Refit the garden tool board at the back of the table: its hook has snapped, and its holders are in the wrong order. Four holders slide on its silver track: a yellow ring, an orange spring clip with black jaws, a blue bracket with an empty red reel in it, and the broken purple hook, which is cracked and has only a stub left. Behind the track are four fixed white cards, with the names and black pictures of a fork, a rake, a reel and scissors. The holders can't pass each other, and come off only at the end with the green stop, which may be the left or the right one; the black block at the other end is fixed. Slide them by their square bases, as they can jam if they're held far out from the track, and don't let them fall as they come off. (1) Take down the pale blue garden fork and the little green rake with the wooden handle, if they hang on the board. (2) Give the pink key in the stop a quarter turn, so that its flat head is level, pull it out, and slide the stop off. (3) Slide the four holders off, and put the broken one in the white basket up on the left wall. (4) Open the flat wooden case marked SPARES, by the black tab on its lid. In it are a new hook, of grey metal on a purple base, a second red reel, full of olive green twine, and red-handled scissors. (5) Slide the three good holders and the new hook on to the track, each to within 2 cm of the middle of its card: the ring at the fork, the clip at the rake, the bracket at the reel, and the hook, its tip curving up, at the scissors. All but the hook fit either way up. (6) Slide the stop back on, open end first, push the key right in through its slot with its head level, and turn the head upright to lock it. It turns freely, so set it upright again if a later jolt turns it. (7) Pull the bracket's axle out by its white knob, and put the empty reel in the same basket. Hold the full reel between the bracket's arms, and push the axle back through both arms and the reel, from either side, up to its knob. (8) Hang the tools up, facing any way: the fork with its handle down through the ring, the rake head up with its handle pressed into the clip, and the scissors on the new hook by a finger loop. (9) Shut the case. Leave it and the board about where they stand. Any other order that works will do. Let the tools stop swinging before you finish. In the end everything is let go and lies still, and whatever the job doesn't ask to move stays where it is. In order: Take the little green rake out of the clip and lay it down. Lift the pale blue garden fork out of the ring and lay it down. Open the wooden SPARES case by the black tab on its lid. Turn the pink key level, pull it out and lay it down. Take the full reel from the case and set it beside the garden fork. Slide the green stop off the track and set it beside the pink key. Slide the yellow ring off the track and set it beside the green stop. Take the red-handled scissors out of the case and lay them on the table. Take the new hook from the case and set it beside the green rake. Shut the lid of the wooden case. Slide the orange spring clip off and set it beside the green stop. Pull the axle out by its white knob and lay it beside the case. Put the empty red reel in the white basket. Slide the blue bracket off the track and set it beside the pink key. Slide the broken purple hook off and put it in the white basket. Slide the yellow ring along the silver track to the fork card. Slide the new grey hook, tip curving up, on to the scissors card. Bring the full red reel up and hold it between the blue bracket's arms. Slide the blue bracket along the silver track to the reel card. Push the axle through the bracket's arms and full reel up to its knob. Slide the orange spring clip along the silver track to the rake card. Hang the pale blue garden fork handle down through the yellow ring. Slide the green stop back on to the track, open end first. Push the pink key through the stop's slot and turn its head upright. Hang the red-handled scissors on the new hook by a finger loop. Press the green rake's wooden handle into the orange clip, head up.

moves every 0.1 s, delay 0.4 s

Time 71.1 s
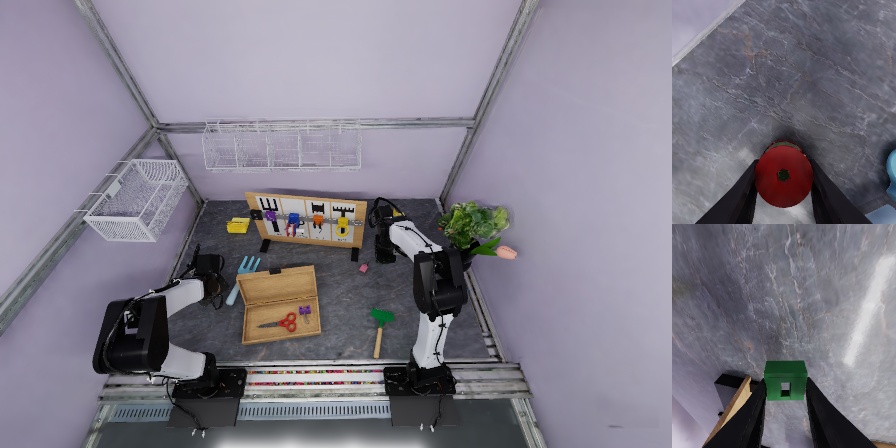C551 R535709379498600510495510401038 L387723348463587533569502572047

R502512488493500498500
R502512488494500498500
R502513489495500498500
R502513489496500498500
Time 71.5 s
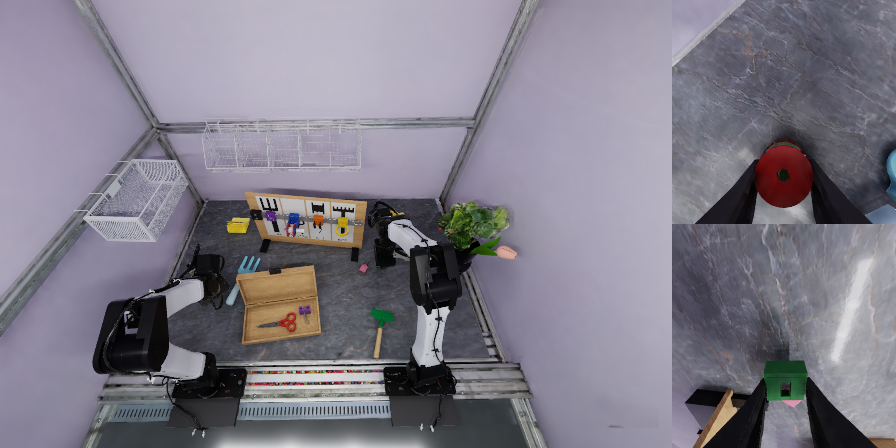C551 R535713377497600500497500400038 L387723348463587533569502572047

R502514490496500498500
R502511490496500498500
R501509491496500498500
R502506491496500498500
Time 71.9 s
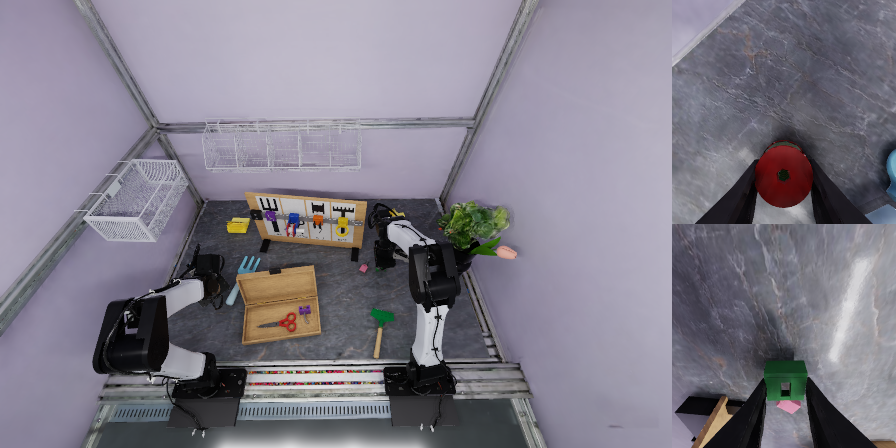C551 R535716376497600498497498400038 L387723348463587533569502572047

R502506490496500498500
R502506490496500498500
R502506490496501498500
R502505491496501498500
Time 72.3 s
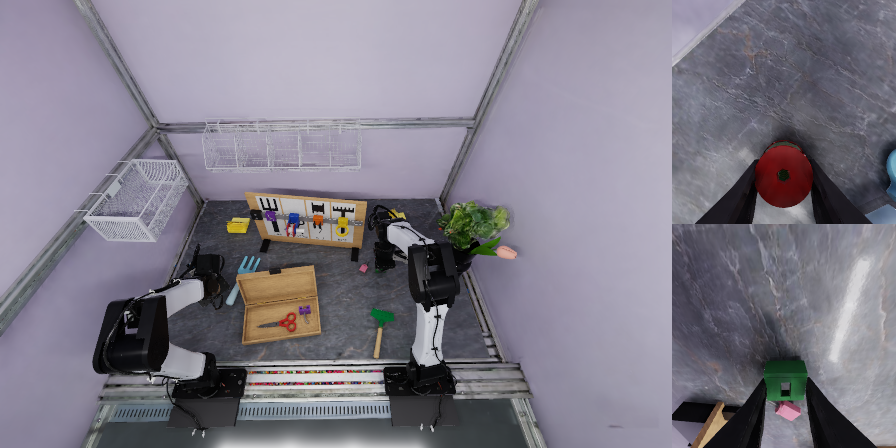C551 R535718376497600498497498400038 L387723348463587533569502572047

R501503493497500498500
R502502494497500498500
R502501495
R503501495
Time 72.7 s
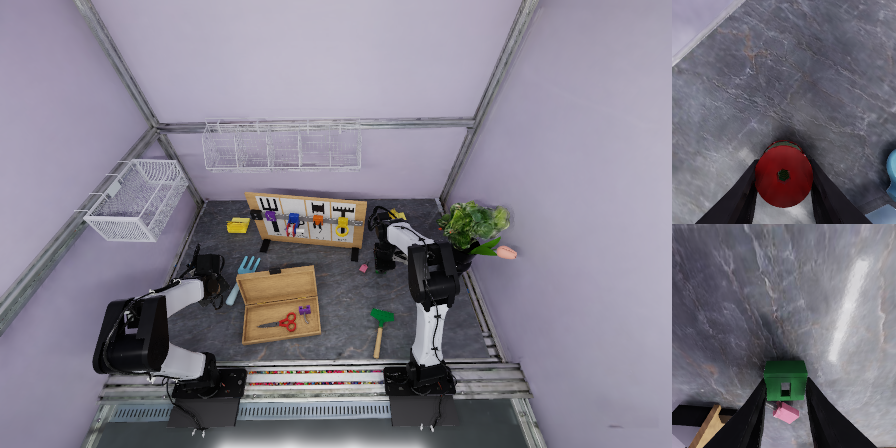C551 R535718375497600498497498400038 L387723348463587533569502572047

R502501496
hold
hold
hold
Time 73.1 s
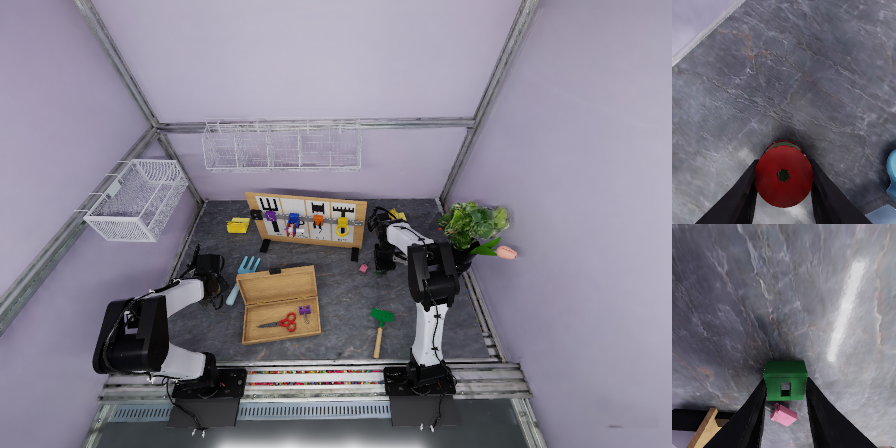C551 R536719374498600496497496400038 L387723348463587533569502572047

hold
R500500500500501500525 L500500500500500500516
R500500501500500500525 L500500500500500500516
R499499502501500500514 L500500500500500500510
R499497503
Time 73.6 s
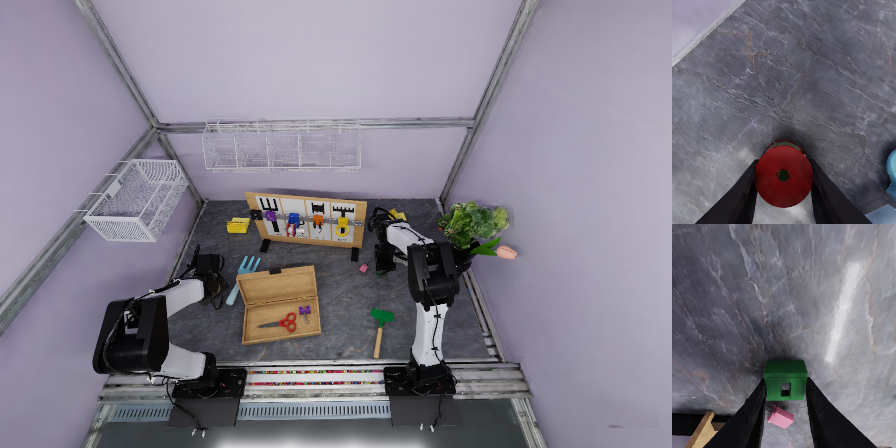C551 R536719374499600495497495400038 L387723348463587533569502572047

R499497504
R499497504
R499486503 L504491497
R499476503 L508482493
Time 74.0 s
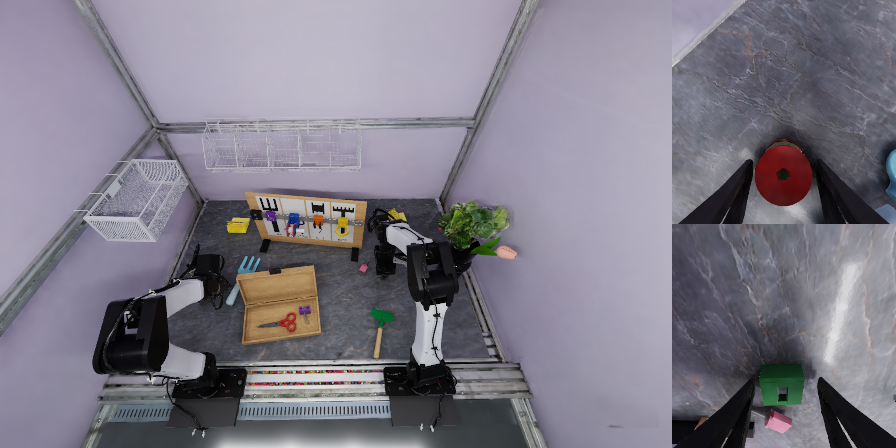C551 R536720373499600493496493400062 L387723348463587533569502572062

R497461503505500501522 L515467487500502501500
R496448503508500501522 L519458483499504501500
R493452501516501500512 L521459480495511502500
R489462500522501499500 L519466477492516503500
R487476499525501499500 L519474474488520504494
R487484504527502499500 L520477473487524504494
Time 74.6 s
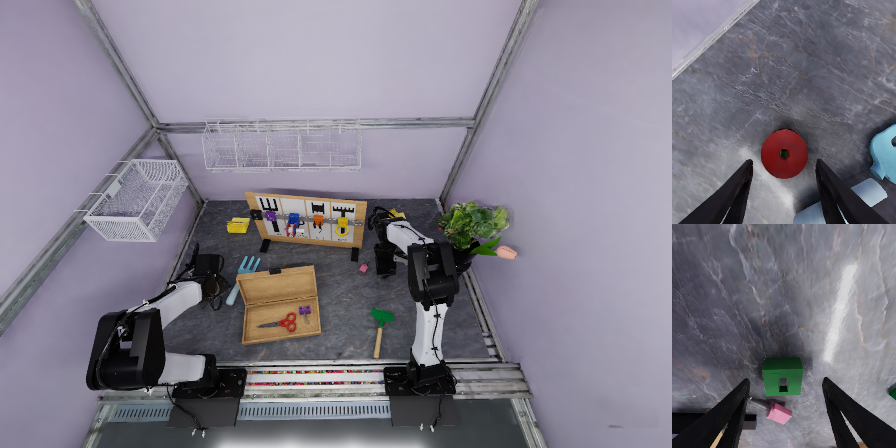C551 R536716373499600493496493400078 L390717346464587535571500571062

R488484511530503499500 L522477476487526504500
R488480515532504500500 L523477477488527504500
R486476517534504500500 L524482479488528503500
R486475519535504501500 L524486480488528503500
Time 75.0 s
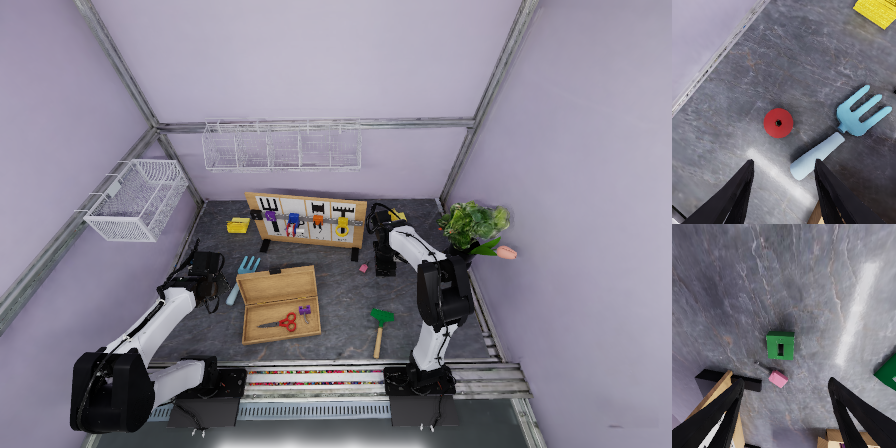C551 R533706370501599511497511401084 L396704340468587538580504560058

R486474518535504501500 L525491483489528503500
R487473517535504501500 L526494485489528503500
R487471517536504501500 L526498488490528503500
R487469517536504501500 L525500491491527503500
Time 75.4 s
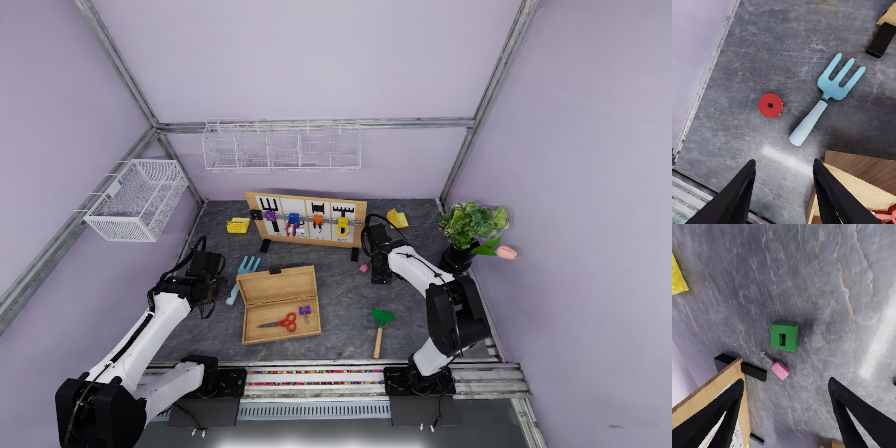C551 R530704368504594534496534406084 L401697334474589538592511537057

R487468517537504502500 L526503493492527502500
R488466516537504503500 L526504494492527502500
R484462515537505503500 L527505495492527502500
R481458516537505503500 L527505495492528502500
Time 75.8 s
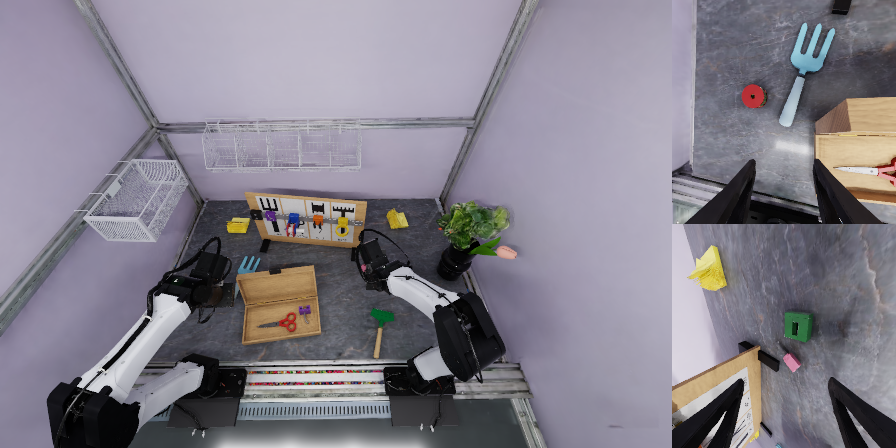C551 R526702367506582558497558418084 L408695330481592535598517509057

R472452518538504504500 L527504495492527502500
R467453517537504503500 L527504495492527502500
R477462514528504503500 L521502497494520501500
R476460513526504503500 L519502497495518501500
